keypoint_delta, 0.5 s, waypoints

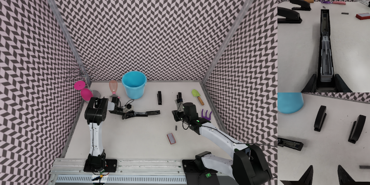R 254 754 441, -21 66 72, 96 1 28, 44. L -55 872 486, 92 38 -1, -1 -2 -100, 31. Camera 885, -1 77 64, 100 2 0

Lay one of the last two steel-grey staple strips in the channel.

R486529523642493539624491454 L500500500500500512500500488
